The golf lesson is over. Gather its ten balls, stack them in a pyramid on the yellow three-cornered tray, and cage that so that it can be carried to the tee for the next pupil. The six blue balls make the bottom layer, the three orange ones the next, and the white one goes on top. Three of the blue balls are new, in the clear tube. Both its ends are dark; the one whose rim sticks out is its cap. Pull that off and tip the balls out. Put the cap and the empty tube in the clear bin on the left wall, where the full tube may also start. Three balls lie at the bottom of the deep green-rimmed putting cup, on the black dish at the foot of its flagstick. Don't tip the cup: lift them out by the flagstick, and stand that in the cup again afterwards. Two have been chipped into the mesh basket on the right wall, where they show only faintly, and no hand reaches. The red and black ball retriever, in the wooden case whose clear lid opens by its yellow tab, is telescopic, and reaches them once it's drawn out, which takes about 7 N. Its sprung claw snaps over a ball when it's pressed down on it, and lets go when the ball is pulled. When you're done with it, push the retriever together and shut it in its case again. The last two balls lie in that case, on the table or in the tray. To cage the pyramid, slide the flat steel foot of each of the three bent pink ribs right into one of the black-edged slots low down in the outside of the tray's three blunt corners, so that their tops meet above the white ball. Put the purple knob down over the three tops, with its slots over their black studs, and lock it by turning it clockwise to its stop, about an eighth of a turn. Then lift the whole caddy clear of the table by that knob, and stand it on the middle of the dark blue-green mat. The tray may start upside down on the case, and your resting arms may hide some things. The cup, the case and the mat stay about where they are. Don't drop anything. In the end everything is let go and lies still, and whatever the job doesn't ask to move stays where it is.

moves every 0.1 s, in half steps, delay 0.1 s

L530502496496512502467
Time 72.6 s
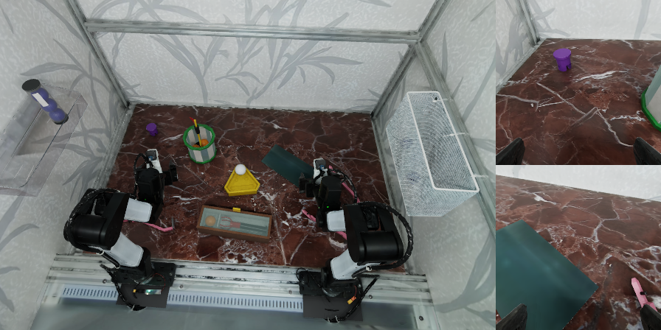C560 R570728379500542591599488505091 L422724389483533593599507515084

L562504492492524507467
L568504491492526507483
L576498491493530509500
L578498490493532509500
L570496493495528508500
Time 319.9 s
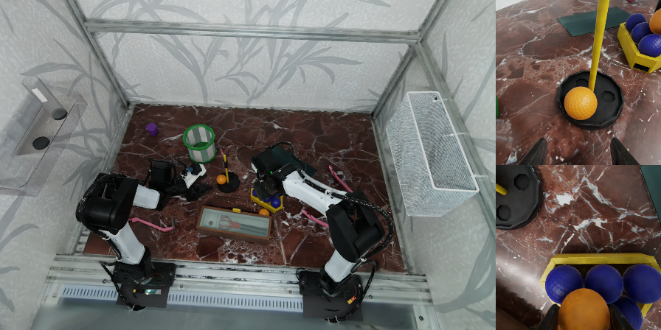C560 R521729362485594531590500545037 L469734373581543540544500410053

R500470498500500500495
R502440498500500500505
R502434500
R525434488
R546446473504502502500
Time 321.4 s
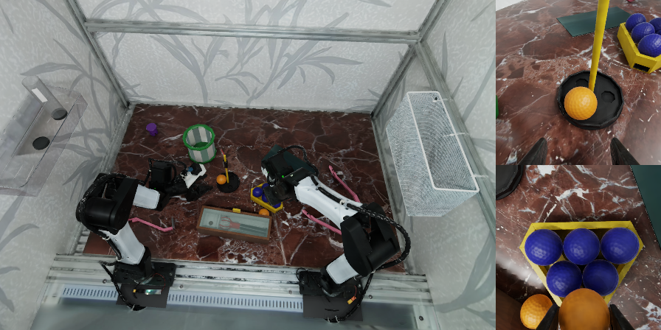C560 R529727356487595530590498544037 L469734373581543540544500410053

R498514506
R498510504
R498504506
hold
hold
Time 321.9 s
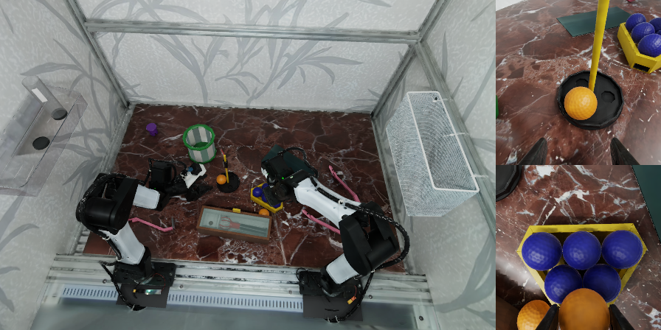C560 R529729357486594531590499544037 L469734373581543540544500410053

hold
hold
hold
hold
hold
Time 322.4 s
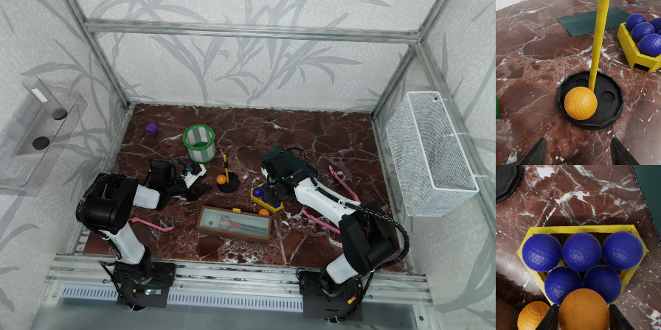C560 R529729357485594531590500544037 L469734373581543540544500410053

hold
hold
R502500500500500500514
R502500500500500498507
hold
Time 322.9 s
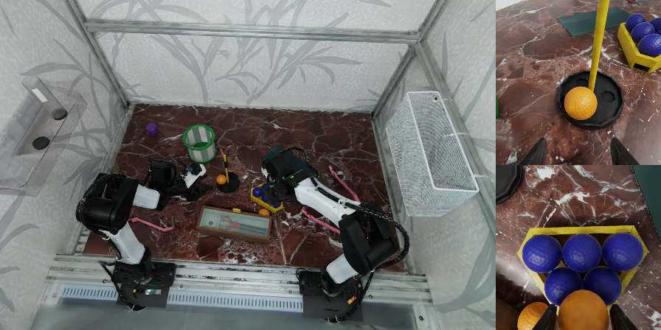C560 R529729357485594531590500543046 L469734373581543540544500410053

hold
hold
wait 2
R498474498
R500450498
R498418498498506498500
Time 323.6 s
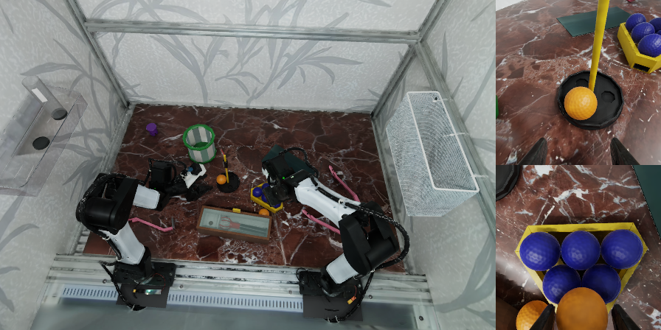C560 R530728356486595529590500543044 L469734373581543540544500410053

R496392498498510498500
R495416490489522493500
R498454478481532489500
R504494468473540484500
R507520463467544480500
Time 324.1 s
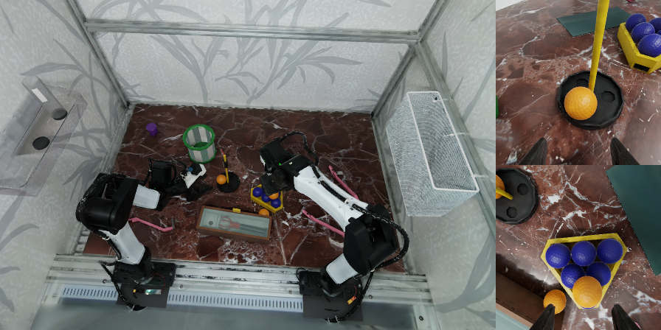C560 R526715357493597525595499531044 L469734373581543540544500410053

R503522464466546478500
R497516464471548480500
R491514463472548480500
R489520459472548480500
R489524457474548480500
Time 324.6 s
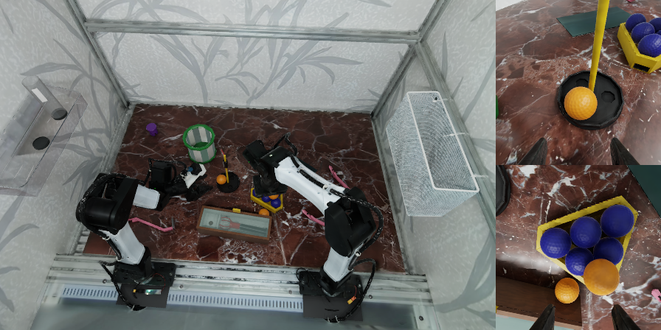C560 R523720353506599509599493509044 L469734373581543540544500410053

R491524459477544482500
R493518460481538483500
R496514466483532487500
R496510470485526491500
R496508474487522491500
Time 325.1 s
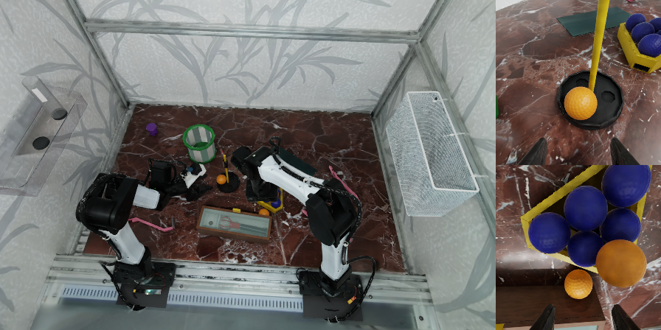C560 R520725348514599496598485489044 L469734373581543540544500410053

R496508474487520493500
R494508474487516493500
R494508474487516491500
R496506478487514493500
R499502482491510493500
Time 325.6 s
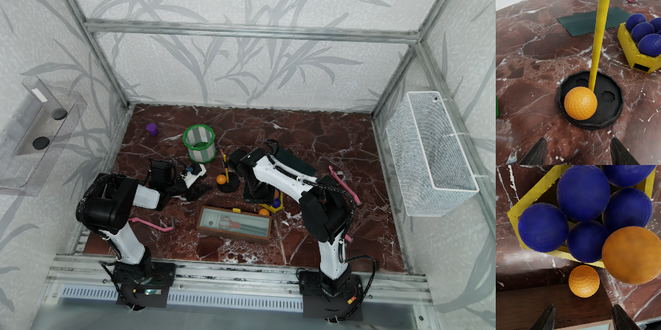C560 R518728347516598491597483481044 L469734373581543540544500410053

R503498482492506495500
R505494484494504494500
R505494486494502494500
R505494486494502494500
R505494486494502494500
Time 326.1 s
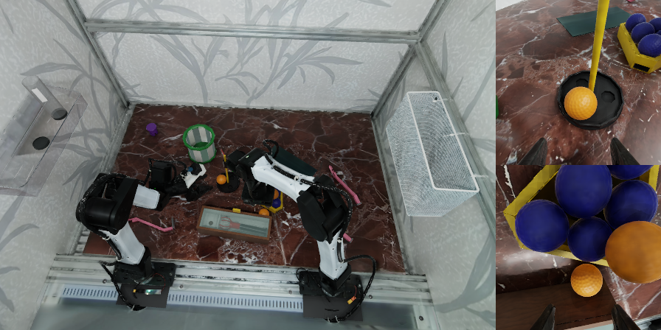C560 R518728346516598490596482479044 L469734373581543540544500410053

R505496488494502496500
R505500492
R504500496
hold
hold
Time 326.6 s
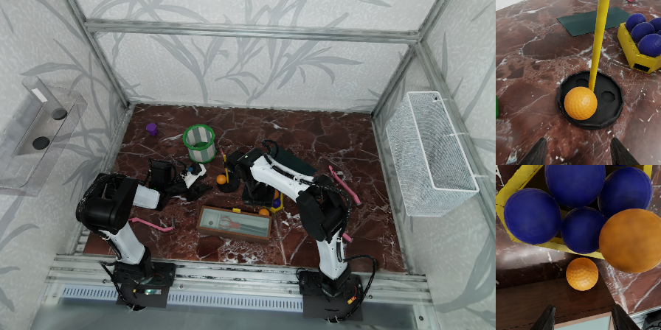C560 R518727344518597487595479479044 L469734373581543540544500410053

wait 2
R504522498
R506538496
R507552491
R506552494
R500540500
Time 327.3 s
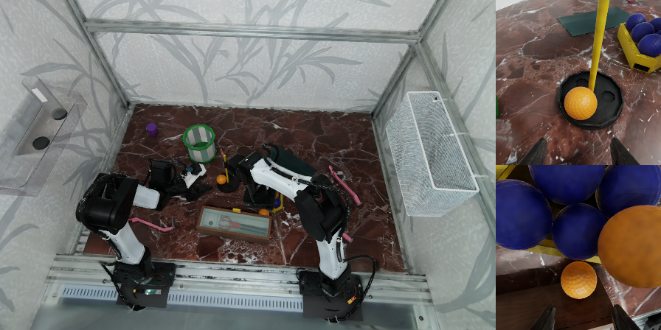C560 R520732342519597485595478479044 L469734373581543540544500410053

R498534502
R500532502
R502532500
R502532500
R502530500
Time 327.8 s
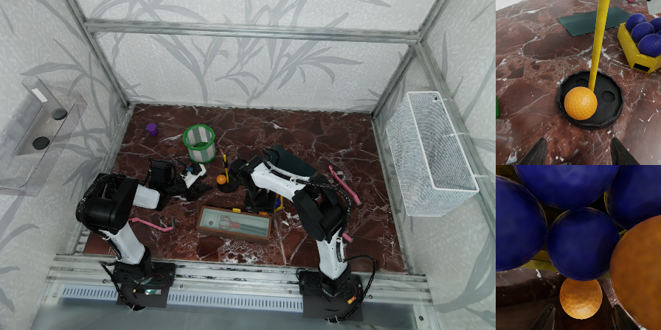C560 R520736342518597486595479479044 L469734373581543540544500410053

R504532498
R504526498
R502520498
R504516498
R504514496
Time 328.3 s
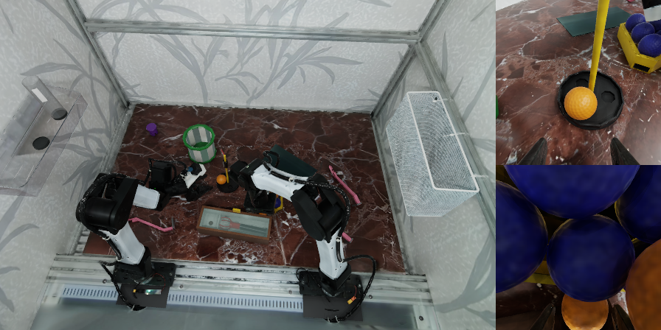C560 R520739342518598487595480478044 L469734373581543540544500410053

R504514496
R504514496
R506512496
R506508494
R506504494
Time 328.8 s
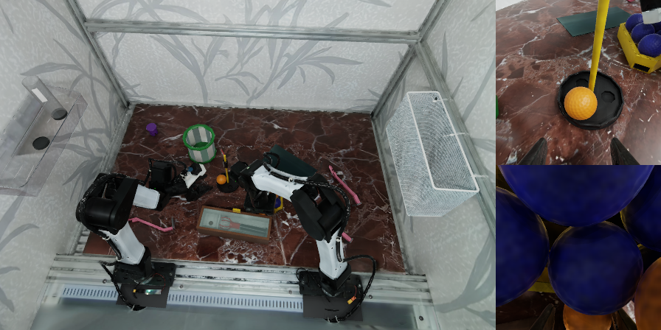C560 R520740343517598488596481478044 L469734373581543540544500410053

R506502494
R506500494
R504500494
R504500494
R504500494
R504500494
R504500496
R504500496
R506500496
R504500496
R500478498
R496456500
R490434505
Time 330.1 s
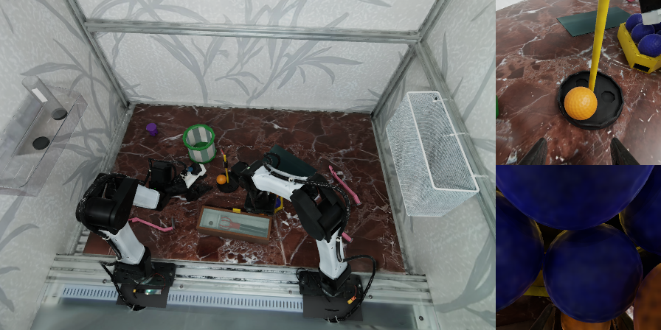C560 R521738342519597485595478479044 L469734373581543540544500410053

R483420511
R481438517506500504500
R483460517508500505500
R485476515510500505500
R481480519513500507500
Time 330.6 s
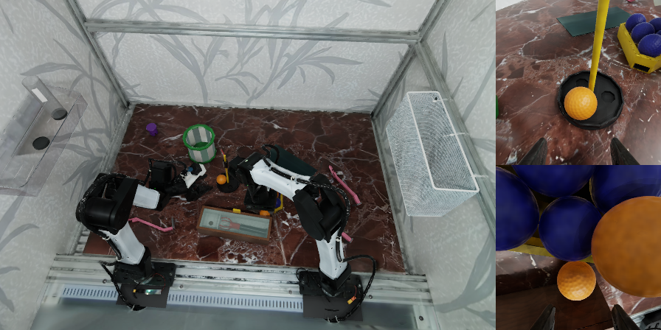C560 R521732341522596482595475480044 L469734373581543540544500410053

R480482524513500509500
R478482526515502509500
R480484524515502509500
R483486521513502507500
R489490517510502505500
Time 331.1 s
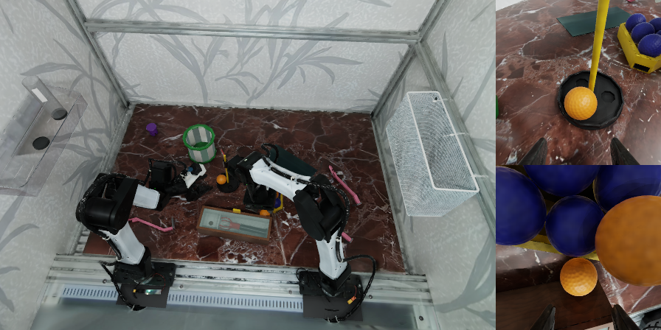C560 R520731342520597483595477480044 L469734373581543540544500410053

R491490515508502505500
R495492510508502503500
R498494506
R500496504
hold
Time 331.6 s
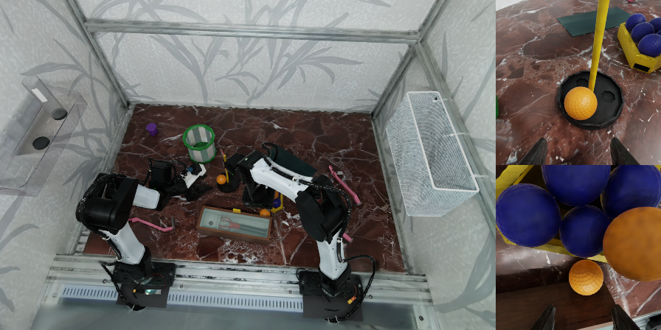C560 R519729344518598488596480478044 L469734373581543540544500410053

R502504498
R502504498
R502504498
R502504496
R502504496
R502504496
R502502498
R502502498
R508522495493502488506
R512536493489504481506
R513540491486504477500
R513542491489504481500
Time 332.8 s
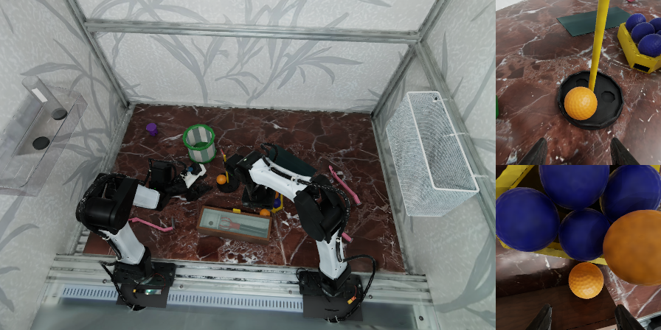C560 R519733344522596486594475478050 L469734373581543540544500410053

R513534491493502486500
R514526493495502492500
R513526491495502492500
R511528491496500494500
R510528495496500494500
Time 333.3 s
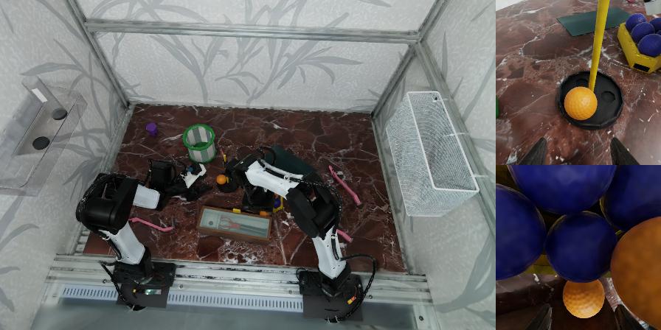C560 R520736343526595484593471477050 L469734373581543540544500410053

R510532495496500496500
R510532493496500496500
R512532493496500494500
R510526495496500496500
R508520497
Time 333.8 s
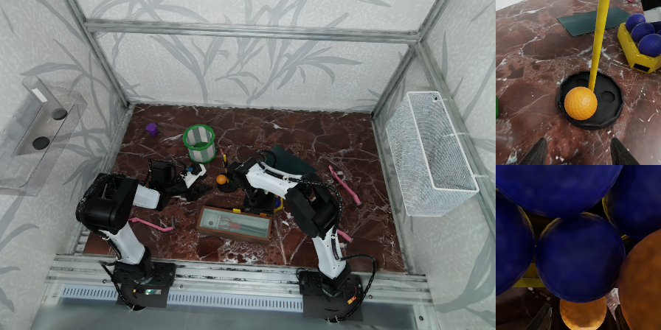C560 R521739342526595484593471477050 L469734373581543540544500410053

R508518497496500496500
R508516497496500494500
R508514495494500494500
R508514495494500494500
R508514495496500496500
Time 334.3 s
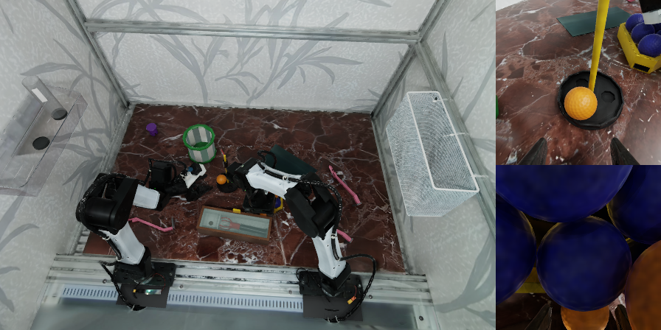C560 R521740342526595484593471477050 L469734373581543540544500410053

R506510496
R504506494
R504504494
R503504492
R504502494
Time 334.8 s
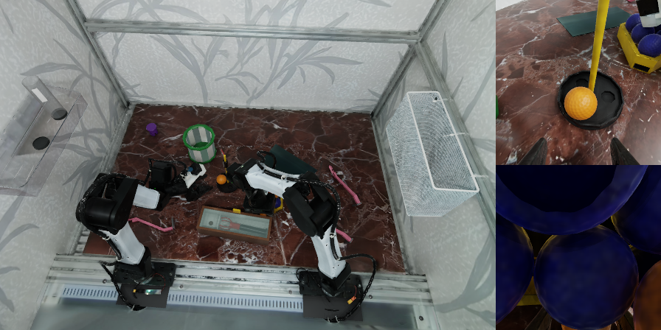C560 R521741342527595485593470477050 L469734373581543540544500410053

R501502492
R504502494
R502502494
R504502494
R502502494
R504502494
R504502494
R504502494
R504502494
R504502494496500498495
R502502494496500498495
R502500494496500498490
R502502494496500498490
R502502494496500498490
R502502494496502498490
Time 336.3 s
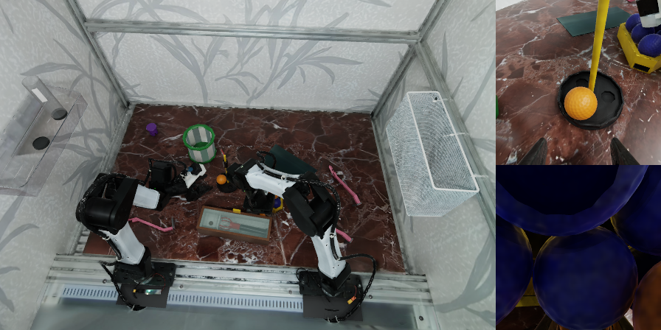C560 R522741342527595485593470478038 L469734373581543540544500410053

R502500496496502498495
R502500496496502498495
R496484498496502498495 L500500500500498502500
R490466501496502500505
R486442503
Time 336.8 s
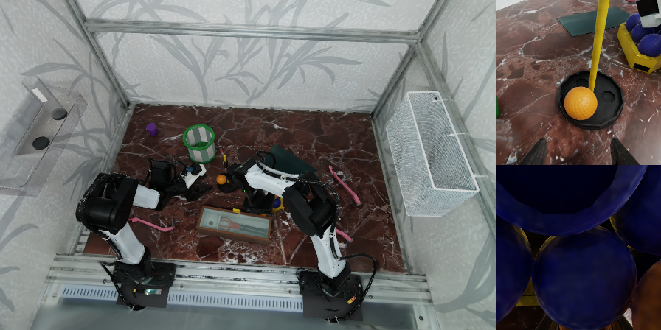C560 R522740342529594483592468478037 L469734373581543540544500410053

R482420507
R486400523509502507500
R491388537515502511500
R494410534517500509500
R504412556527502516500
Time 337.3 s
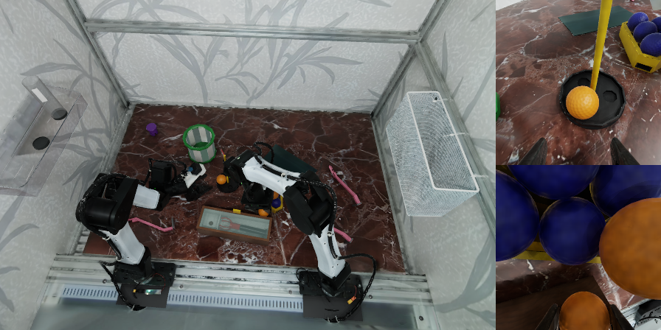C560 R520730342529593477592466480037 L469734374580543541545500411053

R511410575536502524500
R510414578538502525500
R509418596546502531500
R508428608552500532500
R504440606552500530500
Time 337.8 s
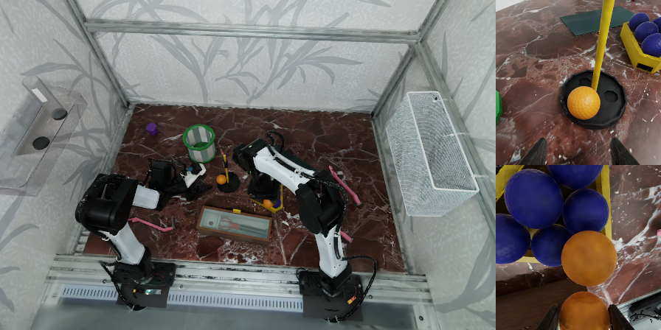C560 R525724349521596482594475475037 L469734374580544541546500411053

R510454614554502532500
R510468616554502530500
R506476614554502526500
R502490614554504520500
R496498607551504516500
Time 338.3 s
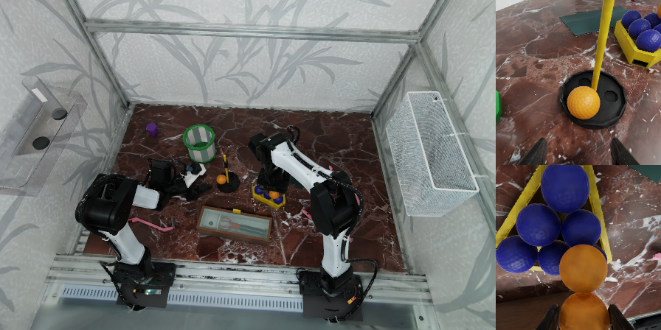C560 R530724356509599488595488471037 L469734374580544541546500411053

R495494597549504515500
R494488587545504513500
R494484583543504509500
R491478575541504507500
R493476567536502505500
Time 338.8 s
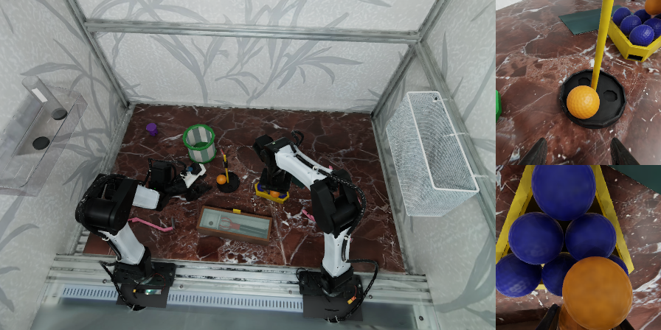C560 R531730359506599492595492470037 L469734373580544541546500411053

R491476567537502507500
R489478569539502507500
R489480571539502507500
R489484573539504507500
R491480575538504505500
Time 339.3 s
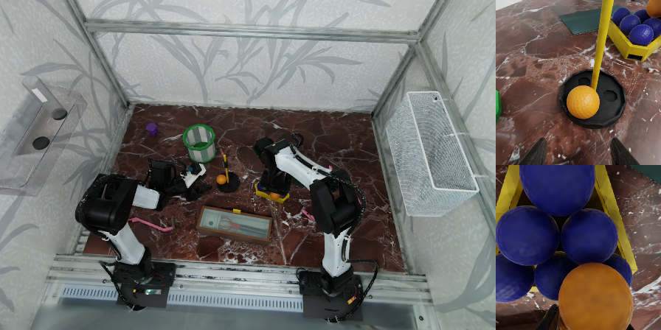C560 R531732358506599491595492471037 L469734373580544541546500411053

R489474577540504505500
R489472577540504505500
R489472577540504505500
R491472577538504505500
R491472575538504505500
R491472573538504505500
R491472571536504505500
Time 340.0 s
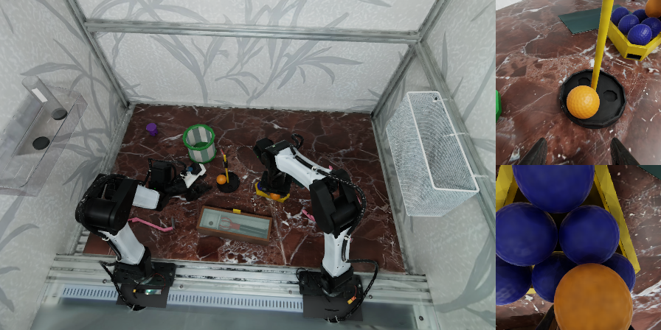C560 R531732359506600494595492470037 L469734373580544541546500411053

R488476559530502506500
R487480543521502507500
R486486527513502507500
R485490515507500508500
R487492509504500506500
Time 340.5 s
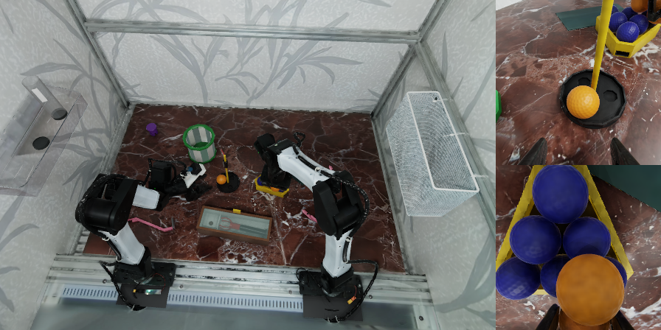C560 R531730366506600506595496469037 L469734373580544541546500411053

R490494505
R492494501
R494496496
R496498494
R497500492
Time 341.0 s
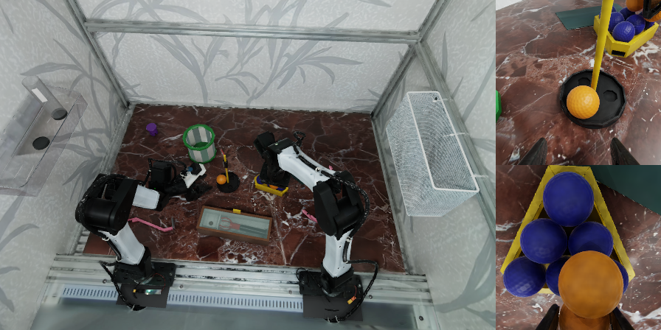C560 R530729368504600509595499468037 L469734373580544541546500411053

R497502490
R497502490
R499502490
R499502492
R500502494
R500502494
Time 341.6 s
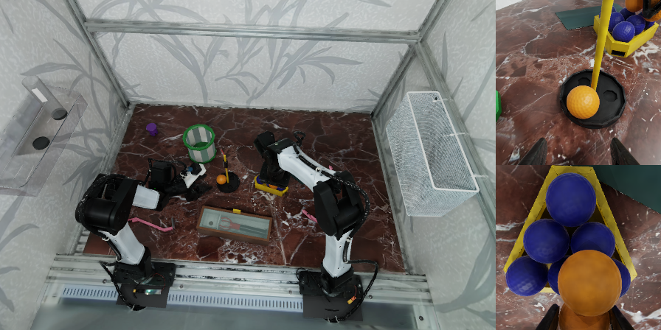C560 R530729368503600509595500468037 L469734373580544541546500411053

R502502494
R502502496
R502502496
R502502496
R502502496
R504502496
R504502496
R504502496
R502500494
R499500492
R497498490
R495496488
R495496486
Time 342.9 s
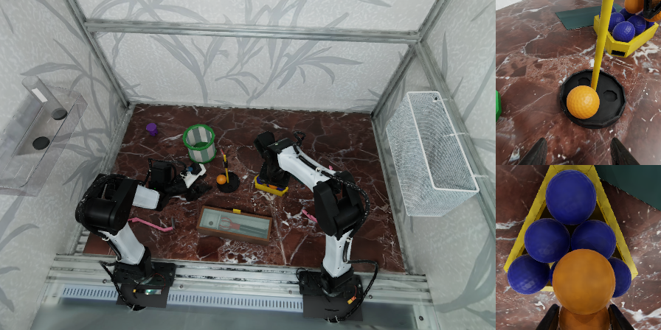C560 R530729367503600508595500468037 L469734373580544541546500411053

R495496486
R497494484
R497494484
R497490484
R497484484
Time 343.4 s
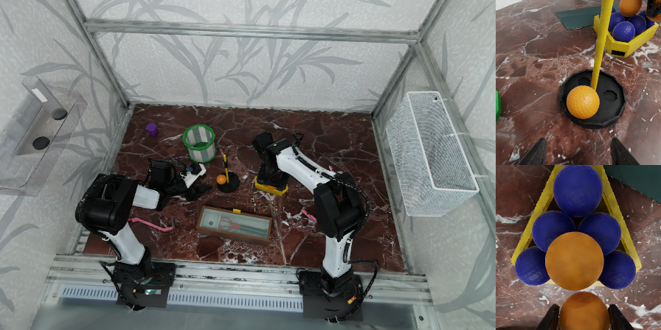C560 R528728366503600509595500468037 L469734373580544541546500411053

R499470488
R500454494
R502440502
R504432504
R506452498
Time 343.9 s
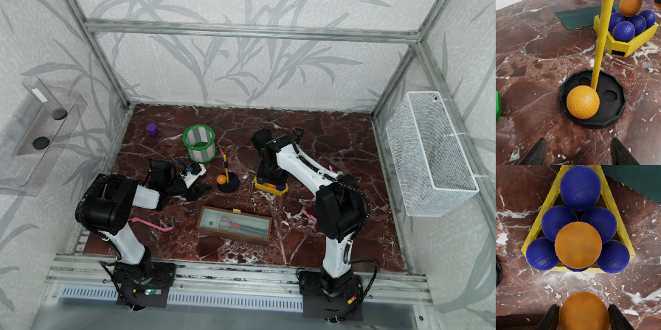C560 R527719367502599510595501468037 L469734373580544541546500411053

R507476491
R509494487494500496500
R507500489496500496500
R506500494
R504500496
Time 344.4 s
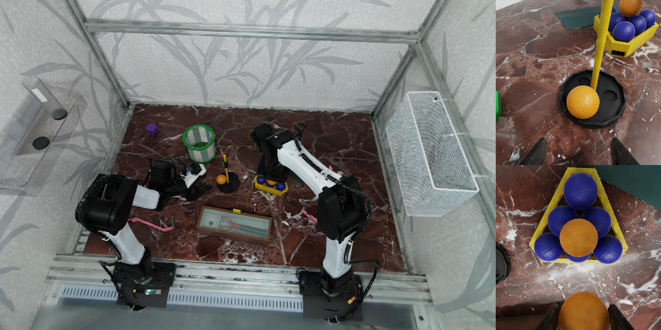C560 R527717366503600508595500468037 L469734373580544541546500411053

R504500498
hold
hold
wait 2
R512494475 L525490488498504504500
R525490450 L548478474497506510500
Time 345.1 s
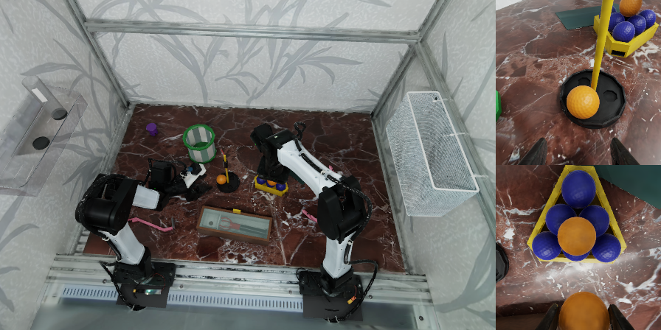C560 R528717365503600508595500468037 L470734373580544540545500411053

R535488429 L568468467495506516500
R525490452 L543478485495500514500
R521494454 L538484495491496519500
R522502448 L538488495487494521500
R531504430 L557478486488498525500
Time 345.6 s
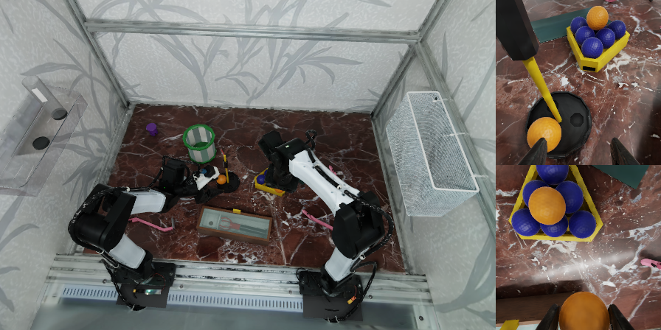C560 R534713353503600508595500468037 L482728366580551533537502407053

R521500450 L540480493491496519500
R521496450 L536482497489494521500
R524500444 L538488495488494523500
R535502427494500496500 L558476492488498527500
R526500446496500496500 L542480495493498521500
